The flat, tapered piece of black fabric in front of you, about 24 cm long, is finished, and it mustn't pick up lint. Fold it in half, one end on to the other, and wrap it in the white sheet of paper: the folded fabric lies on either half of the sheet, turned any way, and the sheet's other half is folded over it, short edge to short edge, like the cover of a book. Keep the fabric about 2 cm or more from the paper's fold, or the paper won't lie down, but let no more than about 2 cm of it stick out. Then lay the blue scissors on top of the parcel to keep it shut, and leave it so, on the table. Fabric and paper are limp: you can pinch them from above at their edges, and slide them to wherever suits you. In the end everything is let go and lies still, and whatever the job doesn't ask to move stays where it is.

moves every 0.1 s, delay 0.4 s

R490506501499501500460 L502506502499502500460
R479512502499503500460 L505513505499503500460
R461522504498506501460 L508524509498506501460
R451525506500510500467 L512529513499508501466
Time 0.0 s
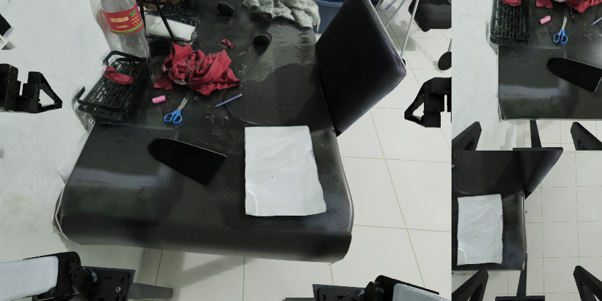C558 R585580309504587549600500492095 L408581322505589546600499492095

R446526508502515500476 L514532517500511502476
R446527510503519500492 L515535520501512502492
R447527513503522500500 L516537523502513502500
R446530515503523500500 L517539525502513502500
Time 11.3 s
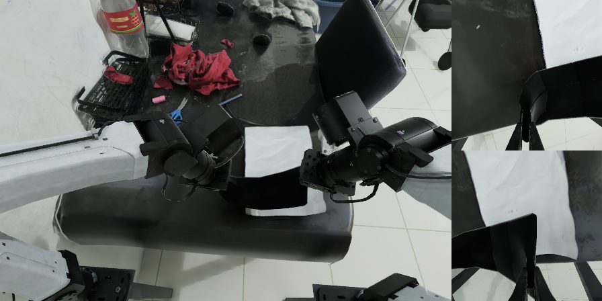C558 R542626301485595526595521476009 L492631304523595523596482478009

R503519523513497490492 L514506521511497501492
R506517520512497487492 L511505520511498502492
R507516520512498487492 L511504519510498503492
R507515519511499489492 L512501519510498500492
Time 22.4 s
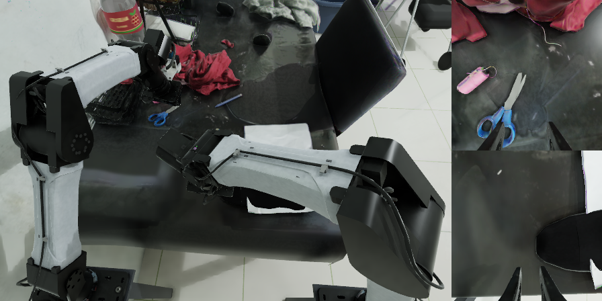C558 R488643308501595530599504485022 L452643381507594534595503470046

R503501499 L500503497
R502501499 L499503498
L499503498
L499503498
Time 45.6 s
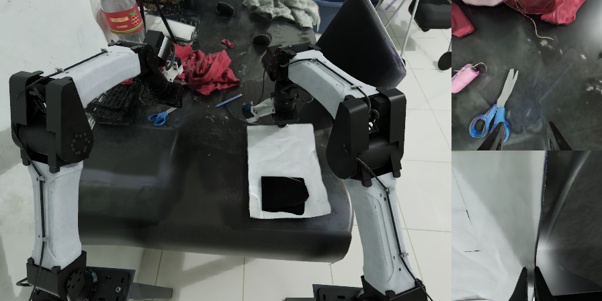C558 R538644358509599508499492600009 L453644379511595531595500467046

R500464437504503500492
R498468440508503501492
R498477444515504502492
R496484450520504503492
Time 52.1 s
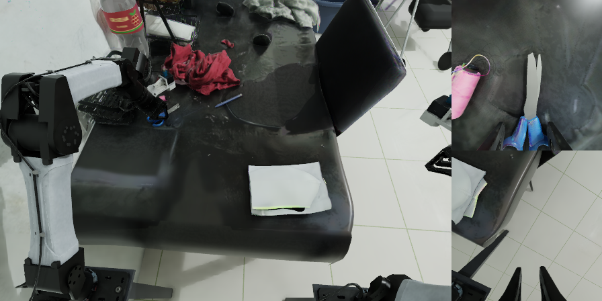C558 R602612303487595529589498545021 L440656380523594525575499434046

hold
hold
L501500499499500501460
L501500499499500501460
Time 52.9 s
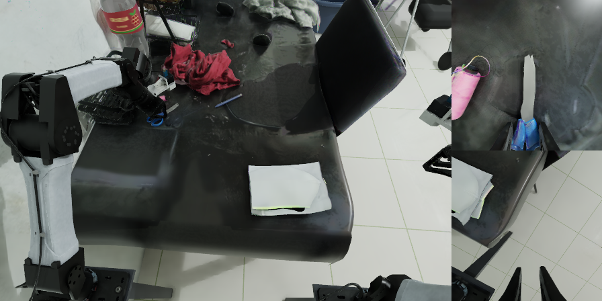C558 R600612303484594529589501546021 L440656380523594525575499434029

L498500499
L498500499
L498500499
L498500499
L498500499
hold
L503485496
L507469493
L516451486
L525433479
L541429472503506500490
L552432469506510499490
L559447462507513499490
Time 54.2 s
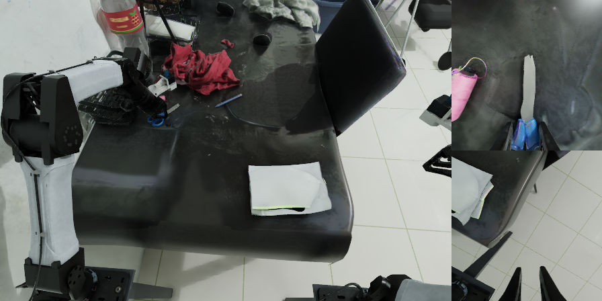C558 R600612303484594529589501546021 L441656379522595523575499434029

L561467453504514499490
L561479450503514500490
L562479454504514499490
L562474457506513498490
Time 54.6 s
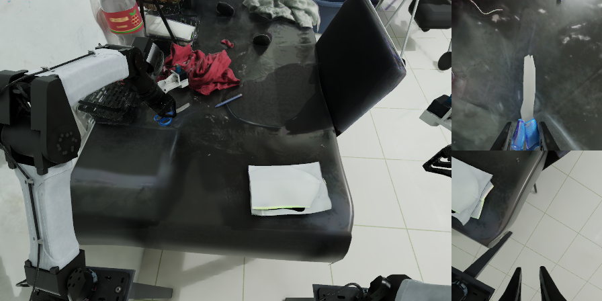C558 R600612303484594529589501546021 L454644369525595519567497426029

L563470460508512496490
L563470461508512496490
L565471462508512495490
L566472463508512495490
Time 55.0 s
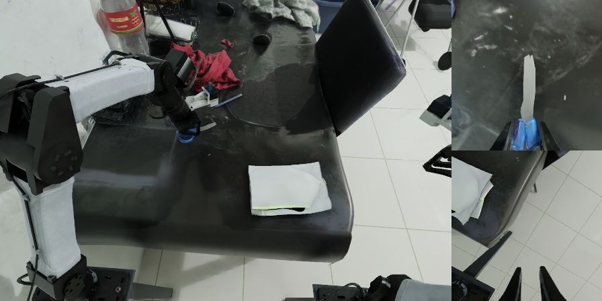C558 R601612303484594529589501546021 L475644349526596509550494414029

L567472463508512494490
L569471465508512494490
L570475464506512495490
L565483464504511497490
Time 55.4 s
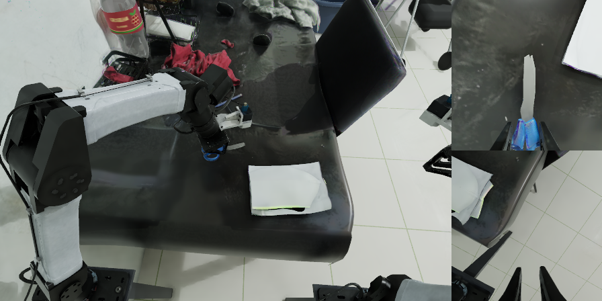C558 R601612303484594529589501546021 L495643332527596503533494406029

L557491463502510499490
L541497471501507500490
L531498480501505500490
L517506492
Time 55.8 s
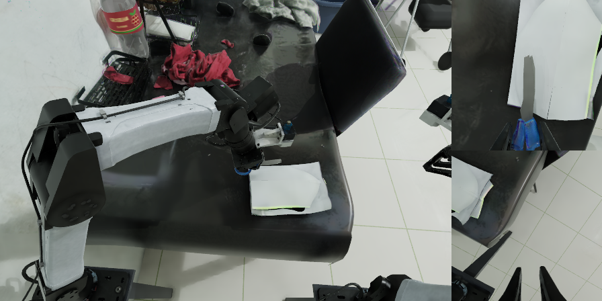C558 R601612303484594529589501546021 L518637317533594503513498401029

L510513500
L506514504502497498490
L505516506503497497490
L509508508503497496490
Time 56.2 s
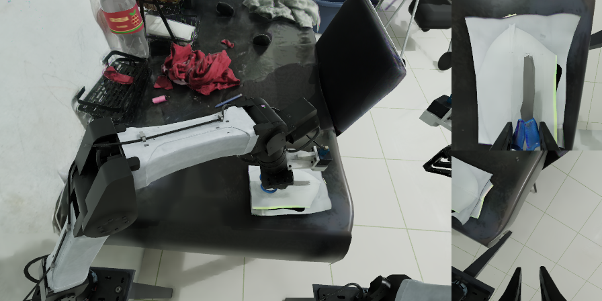C558 R601612303484594529589501546021 L531639306532595498500498400029

L511500509504497495490
L512495509504497495490
L511495509504497495490
L510495508504497496490
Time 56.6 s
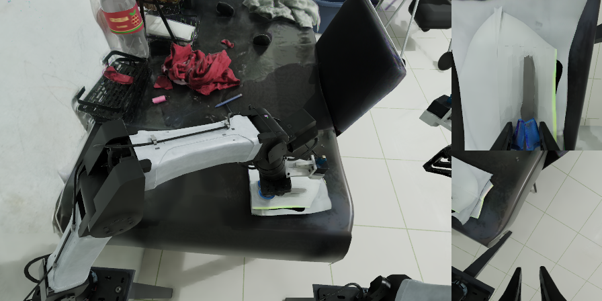C558 R601612303484594529589501546021 L530646304529596496500496400029

L510496508503497496490
L508496507503497497490
L506496505502498497490
L505497504
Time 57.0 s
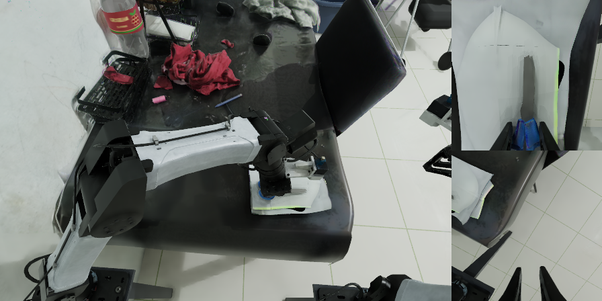C558 R601612303484594529589501546021 L530646304530595497500497400029

L503497502
L501498501
hold
hold
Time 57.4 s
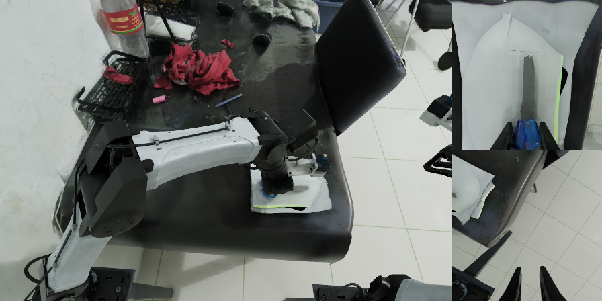C558 R601612303484594529589501546021 L532646306532595499502498400029

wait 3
L500499500500500500517
L500499500500500500517
L500499500500500500516
hold
hold
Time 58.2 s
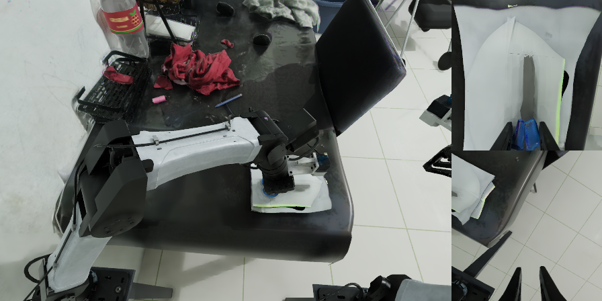C558 R601612303484594529589501546021 L533646306533594500503499400030

hold
hold
L499485500
L497471500
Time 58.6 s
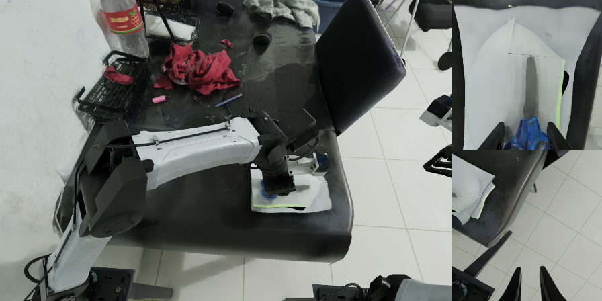C558 R601612303484594529589501546021 L533646306533594500503499400046

L486461501
L472459500
L450458499499501503500
L434453503
L425453504
L425456502
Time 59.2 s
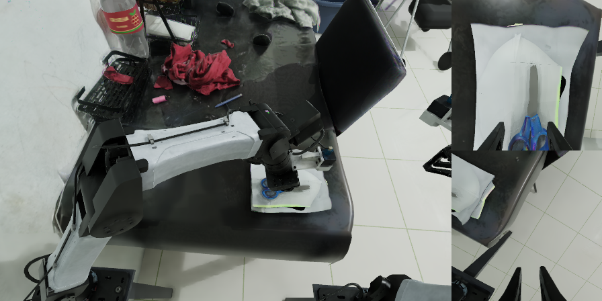C558 R601612303484594529589501546021 L534640307535594501503500400046

L435465497498504501500
L443472493497505501500
L456481489496506501500
L465486487496506501500
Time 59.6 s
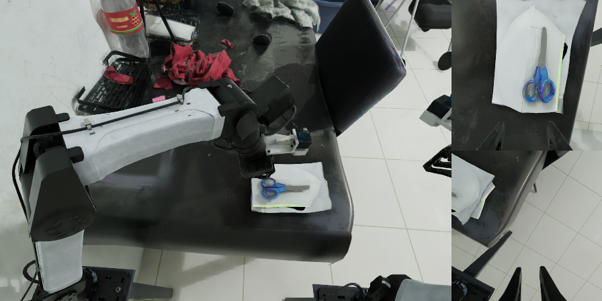C558 R601612303484594529589501546021 L516628311534594504506502400046

L477491485496506501500
L485494485496505501500
L489495485496504500500
L490495486496503500500
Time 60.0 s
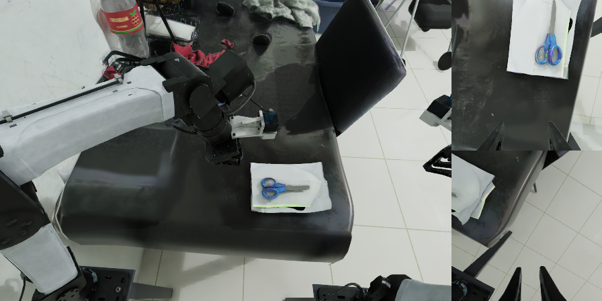C558 R601612303484594529589501546021 L501619315534594505507503400046

L491495487496503500500
L491494487496503500500
L492494489497503499500
L494496492
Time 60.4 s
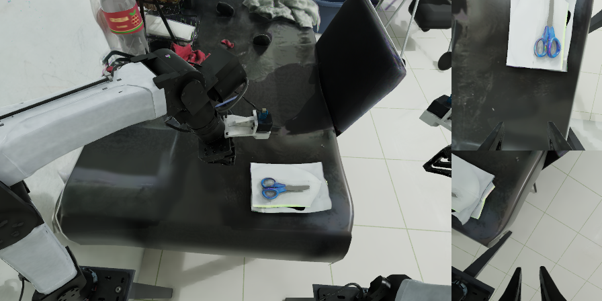C558 R601612303484594529589501546021 L499619314533594504505503400046

L497499496
hold
L501502500
L501502501
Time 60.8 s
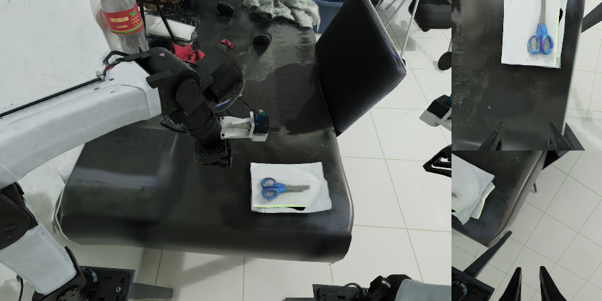C558 R601612303484594529589501546021 L497617312533594501503500400046

L501502501
L501502501
L501502501
L500502501
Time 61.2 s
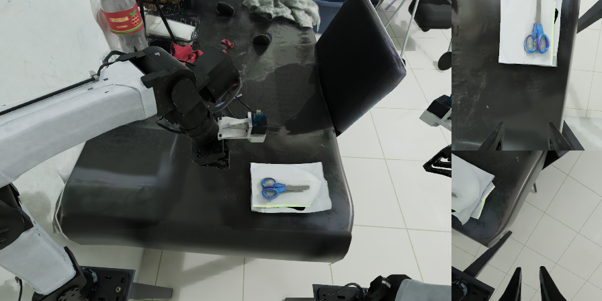C558 R601612303484594529589501546021 L496617311534594500502500400046

L500502501
L500502501
L501502501
hold
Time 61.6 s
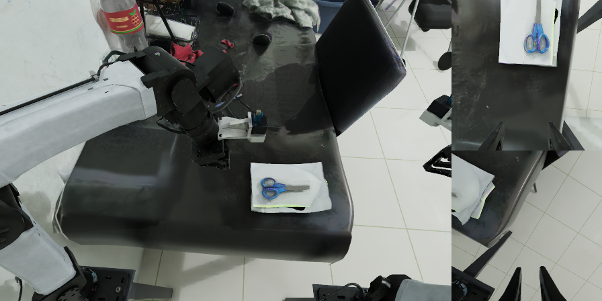C558 R601612303484594529589501546021 L496617311534594500502500400046

hold
hold
hold
hold
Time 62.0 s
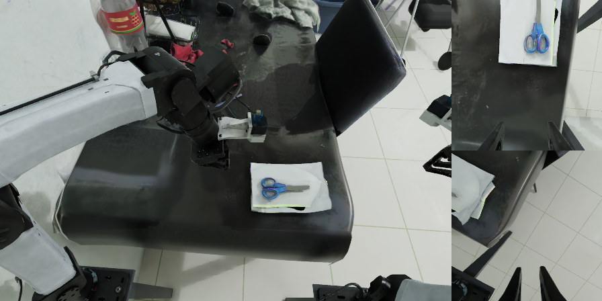C558 R601612303484594529589501546021 L496617311534594500502499400046

hold
hold
hold
hold
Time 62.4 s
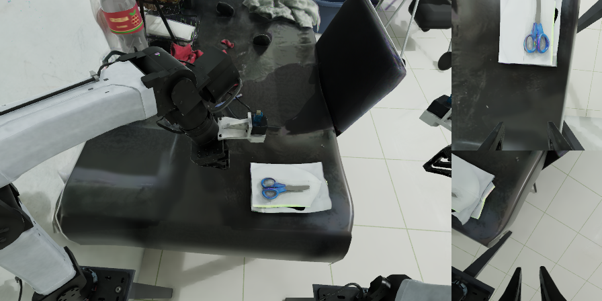C558 R601612303484594529589501546021 L496617311534594500502499400046

done
